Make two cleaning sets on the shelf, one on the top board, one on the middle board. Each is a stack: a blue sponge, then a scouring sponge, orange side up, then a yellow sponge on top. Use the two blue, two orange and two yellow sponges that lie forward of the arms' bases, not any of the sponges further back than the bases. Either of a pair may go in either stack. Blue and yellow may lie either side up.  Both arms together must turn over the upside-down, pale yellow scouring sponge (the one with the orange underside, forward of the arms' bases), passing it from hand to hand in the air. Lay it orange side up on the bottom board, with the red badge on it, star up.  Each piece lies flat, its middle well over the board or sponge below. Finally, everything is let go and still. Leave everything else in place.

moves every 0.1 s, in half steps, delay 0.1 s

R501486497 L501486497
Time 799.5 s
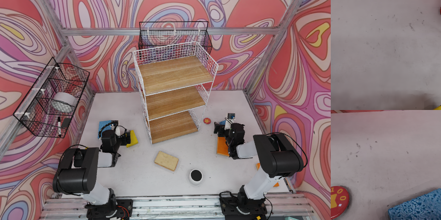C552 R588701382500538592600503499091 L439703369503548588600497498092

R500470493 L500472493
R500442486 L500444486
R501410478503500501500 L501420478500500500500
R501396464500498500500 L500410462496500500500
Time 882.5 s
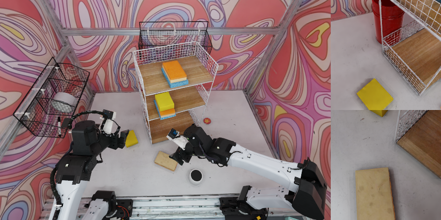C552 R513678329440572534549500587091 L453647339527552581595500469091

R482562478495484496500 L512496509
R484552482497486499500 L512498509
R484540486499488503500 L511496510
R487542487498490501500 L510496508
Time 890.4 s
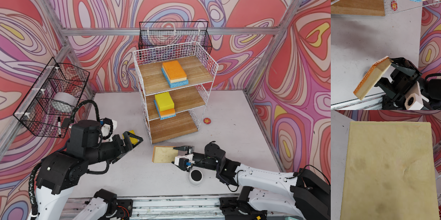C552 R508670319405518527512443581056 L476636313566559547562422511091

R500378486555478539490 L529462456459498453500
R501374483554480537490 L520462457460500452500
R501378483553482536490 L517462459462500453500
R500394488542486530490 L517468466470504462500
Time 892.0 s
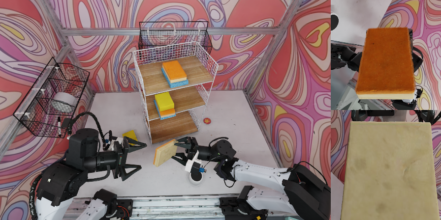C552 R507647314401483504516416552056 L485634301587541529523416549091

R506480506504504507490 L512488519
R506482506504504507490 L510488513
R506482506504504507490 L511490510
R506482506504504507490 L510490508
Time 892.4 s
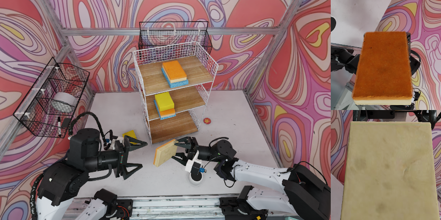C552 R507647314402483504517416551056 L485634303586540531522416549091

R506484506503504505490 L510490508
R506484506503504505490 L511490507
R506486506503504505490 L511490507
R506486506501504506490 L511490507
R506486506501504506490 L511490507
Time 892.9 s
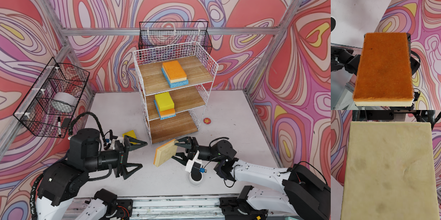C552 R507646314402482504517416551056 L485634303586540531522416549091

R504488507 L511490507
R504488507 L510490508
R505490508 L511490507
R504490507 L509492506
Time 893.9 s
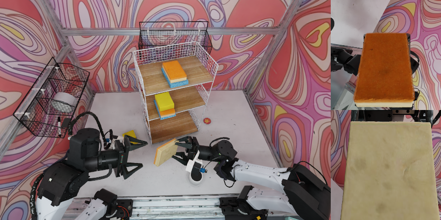C552 R507645314402481504519415550056 L486633303586540531521415549091

R503494505 L509494506
R502494503 L509494506
R502494503 L508494505
R502496503 L507494500
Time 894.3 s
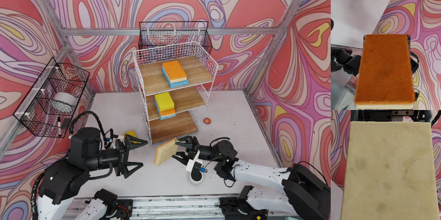C552 R508645314402480504519415550056 L486633304586540531521415549091

R502496503 L505494497
R502496503 L503494493
R500496504 L501494494
R500496504 L501496494
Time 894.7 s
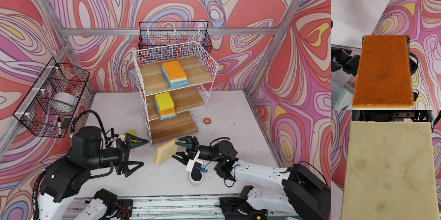C552 R508645314402480504519415550056 L486633304587539531521415549091

R500496504 L516500492
R500496504 L530504491
R500496504 L540512496
R500496504 L540514511502492499500
R502496503 L536512524503486498500
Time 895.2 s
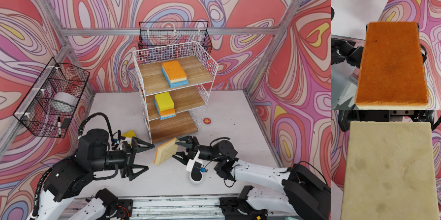C552 R508645314402480504519416550056 L492635301589540524525416549091

L533506531505484497500
L523500533505484497500
L519500531505486497500
L516500525505488497500
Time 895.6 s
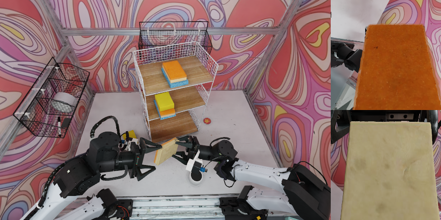C552 R508645314402480505520416550056 L497638302588540526524416549091

L515502521503492498500
L512500516503492498500
L512500516503494498500
L513500513503494498500
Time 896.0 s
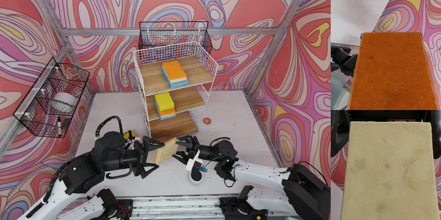C552 R508645315402480505520416550056 L500639304587540528522416549091

L510500513503494498500
L509500511
L506500510
L504498510
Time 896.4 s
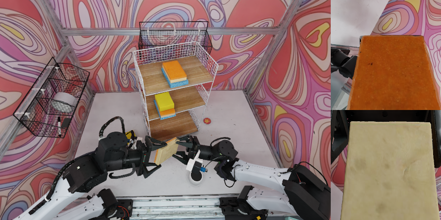C552 R508644314402479505520416550056 L502640305587539529522416549091

L503496508
L500496507502498499460
L499496506502498499460
L499496506503498498474
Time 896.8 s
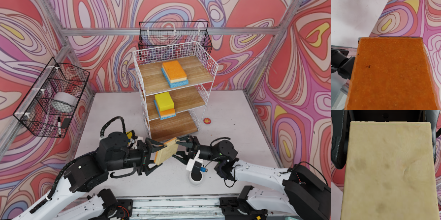C552 R508645314402480505520416550056 L502639306588538530520415549056

L499502498501500502491
L497502499501500502491
L497502502501498502491
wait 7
R499500503500502500536
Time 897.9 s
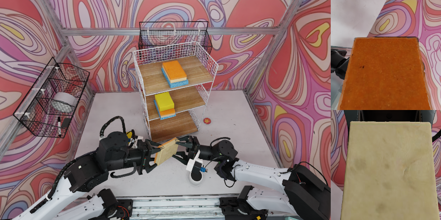C552 R508645314402480505520416550056 L502639306587538530520415549056

R498498501500500500536
R499500498502500499523
R499500494
R497500492
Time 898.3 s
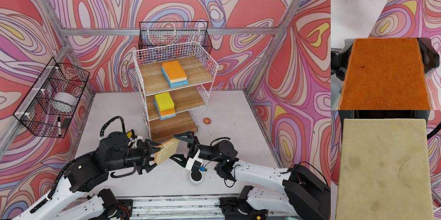C552 R508644315402479508522416550090 L502639307587539531520415549056

R497502492503494498500
R497504492502494496500
R496504490502494496500
R511508491501494497500
R527512490501494497500
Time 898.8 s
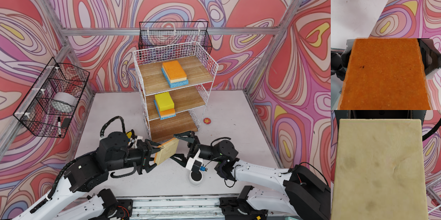C552 R508644316403479508522416550090 L502639307587539531521415549056

R553524495497496495500
R568536493492496495500
R552530489494494494500
R545532500486496497500 L502506503502500503490
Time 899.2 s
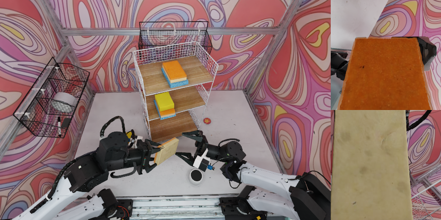C552 R519646319404479516526418551090 L502639307587539531521415549056

R542538511478500495500 L504512507504500507490
R542546519477502493500 L505514508505498508490
R539546525471504495500 L507528519510496515490
R534550533465508493500 L511540529514494522490
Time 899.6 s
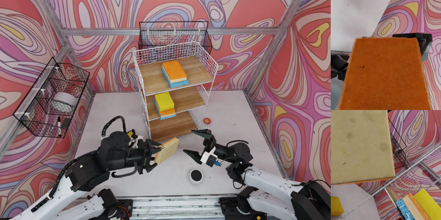C552 R526649324405480524531422555090 L503640307586541532523415547056

R521544522471502495500 L507534526512494519490
R523548526468504494500 L509542534516492525490
R529554536464508494500 L512548542521490530490
R523554530467506492500 L511540536520492525490
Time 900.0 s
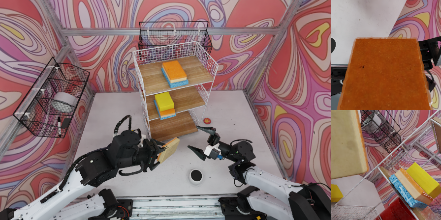C552 R532652331408483535537430561090 L505647311580550535533417545056

R527560533462506493500 L510542543521490527490
R533564538460508492500 L511540548525490529490
R532560537462508493500 L513532544525490525490
R533562534461506494500 L512534546526490526490
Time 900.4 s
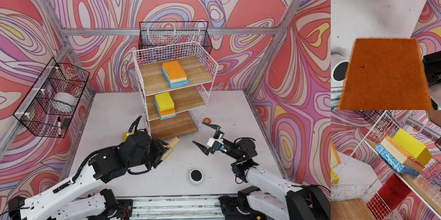C552 R541657341414490550545440566090 L507657317568560541547421539056

R534558535462504495500 L512534549526490526490
R533552534465504496500 L511532548525490525490
R534550535466504498500 L512538549524490527490
R536546534466504498500 L512540549525490529490
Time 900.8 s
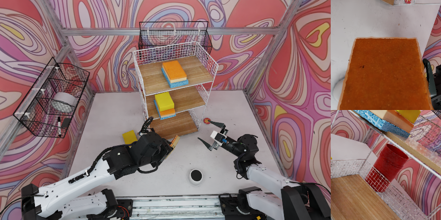C552 R548664348420500560552451570090 L509663322558565549557425533056

R536544534468502498500 L511536548524490527490
R536546534467504499500 L511540548524490527490
R536550534467504499500 L509540549525490529490
R532550532468502501500 L507538545524490527490
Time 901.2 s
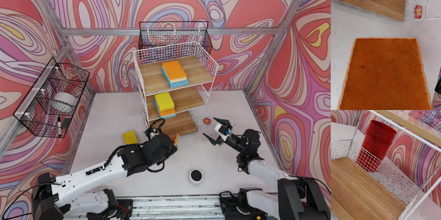C552 R557668356426507567559459569090 L511670327548569555566431529056

R534550535466504502500 L506544548523490530490
R536552539464504503500 L505544549525488532490
R530546533469504503500 L504540545523488530490
R530548538466506502500 L505540546527488533490
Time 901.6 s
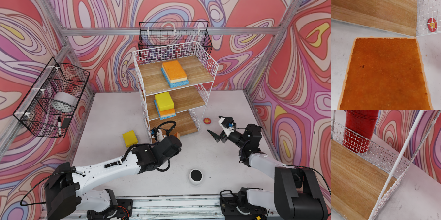C552 R565675364434517573567470568090 L513679333535571561575440526056

R530552540463510504500 L507536552530488533490
R524546535467508504500 L505524546527490528490
R523548540464512503491 L507520550528488530490
R520550544460514504491 L514512553532488532490
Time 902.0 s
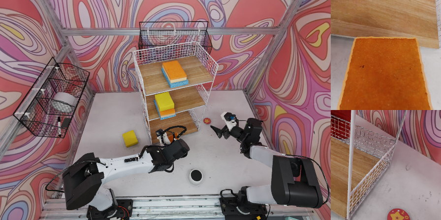C552 R572680371441527576573480565089 L513689338521570568584452524056

R516554556455520504495 L520510558533486538490
R509558556451522505500 L517510558535486544490
R497578544454520505500 L511502559536484546490
R487594532458516505500 L506496560534484547490
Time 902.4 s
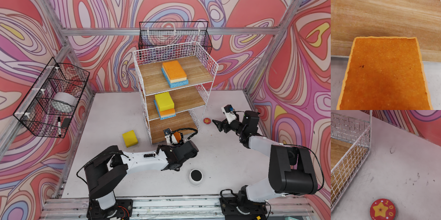C552 R577685383453542578583492555082 L518695347503564577592468523056

R485596514470508505500 L501494566533484550490
R485584502479502504500 L495496567531482554490
R486544500490496504500 L479502576526482552490
R481520500499492503500 L469506583519484549490
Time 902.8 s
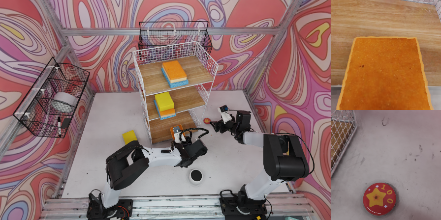C552 R577697385459552575587500549082 L522697355491554584595481523056

R477510498500490504500 L458504587515484543490
R476510496500488504500 L465496564513488532490
R476514491498488504500 L476500548511492521490
R476514491498488504500 L481506538511494517490
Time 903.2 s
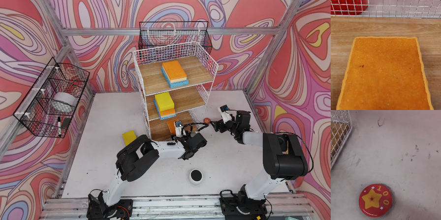C552 R578697386460551576588499547082 L518700366478548585596495528056

R476516491498488504500 L484514538510494513490
R475516490498486504500 L483516537509494511490
R475516490498486504500 L481512533508492509490
R475516490498486504500 L483510525508494509490
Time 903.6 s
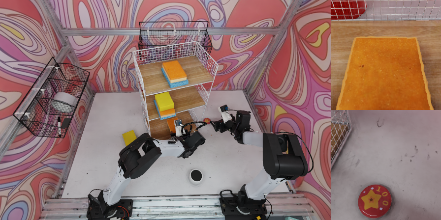C552 R578697386460551576588499547082 L518703370477546586596498527056

R475516490498486504500 L486512518507494507490
R475516490498486504500 L486514516505494508490
R475516490498486504500 L482518513505494508490
R475518490498486504500 L481520512504492510490
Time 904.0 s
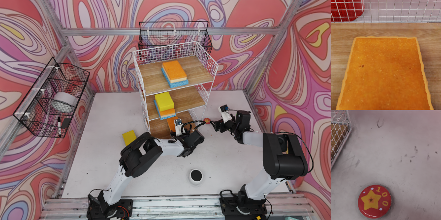C552 R578697386460551576588499547082 L518705373477545586596498527056

R476516489498486504500 L482518509504492507490
R479510489498488504500 L481514507503492508490
R483504492499490503500 L481506507504492507490
R485504491498492501500 L481504507504494507490
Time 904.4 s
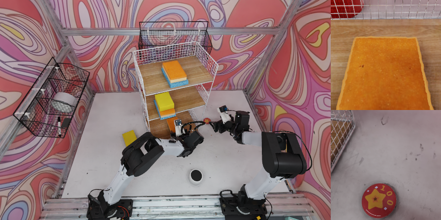C552 R577699386458551575587500549082 L518706373477545586596498527056

R486504492498492501500 L483504506504494507490
R486504492498492501500 L482504504503494508490
R488504491498492501500 L480506503503492508490
R488504491498492501500 L480506503503492508490
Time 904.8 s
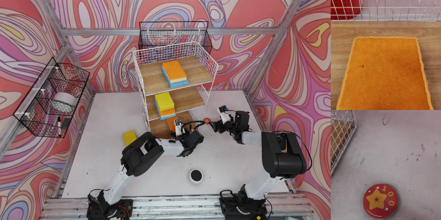C552 R576699386458551575587500549082 L518706374477544587596497527056

R488504491498492501500 L480506503503492508490
R489504493498492501500 L480506503503492508490
R488504491498492501500 L480506503503492508490
R489504493498492501500 L480506503503492508490
R489504493498494501500 L480506503503494508490
R490504492498494501500 L485504502501494506490
R490504492498494501500 L491500501
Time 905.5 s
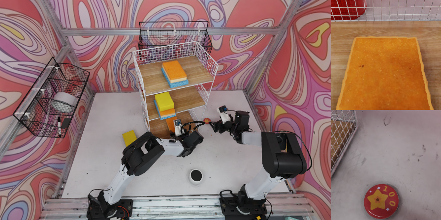C552 R576699386457551574587500550082 L517707374475543587596499528056

R491504494498494501500 L494500499
R491504494498494501500 L496500500
R491504494498494501500 L497498499
R491504494498494501500
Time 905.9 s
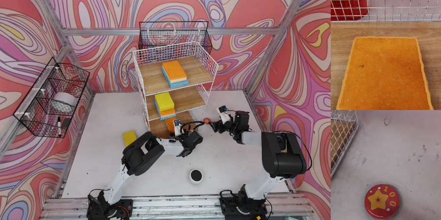C552 R576699386457551574587500550082 L516707374474543586596500529056

R491504494498494501500
R493506493
R494506494
R497506495
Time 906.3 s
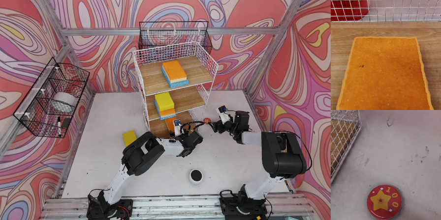C552 R575698386455551574586500552082 L516707374473543586596500530056

R498506497
R498506497
R498506497
R498506497
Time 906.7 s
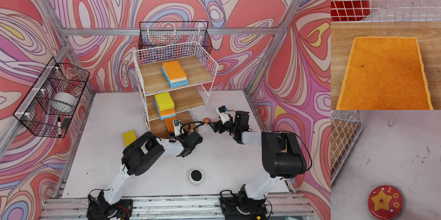C552 R575698385455551574585500552082 L515707374473543586595501530056

R489514509 L503504501
R480522522 L501510502
R477534538 L501510502
R477528554 L501506502
R484526562510506501500 L503500501502502499537
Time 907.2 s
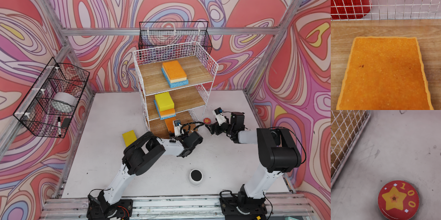C552 R570707387452555568583504555082 L515708374472543586595502530056

R489526561512508500500 L503498501502502499537
R497528552512510500500 L503498501502500499523
R501526544512510500500
R507526531507510500500 L506490487
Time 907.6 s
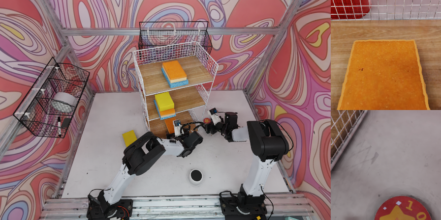C552 R567712392452553570583502556082 L515708374472542586595501530091

R511534517502510499500 L509484473
R511534507497510499500 L515472448
R513534502493508497500 L523460427
R512534497491508496500 L523456434
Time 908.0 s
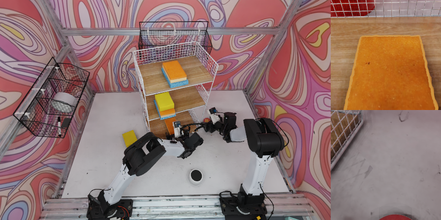C552 R566712395451547573583501555082 L515709371470542586595503531091

R514534496490508495500 L505450429502504496500
R514534496490508495500 L485444427504502495500
R514534496490508495500 L472444416505500497500
R514534496490508495500 L450452420506502499500
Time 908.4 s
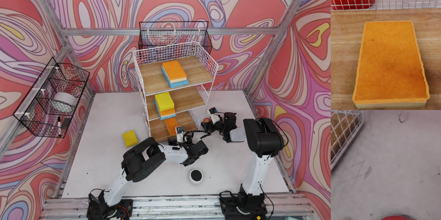C552 R566712395451547573583501555082 L517704360473542586596502529091

R514534496490508495500 L434464428506502501500
R514534496490508495500 L414470438507502503500
R513534494488508496500 L442470460506502499500
R513534494488508496500 L443470469507502496500
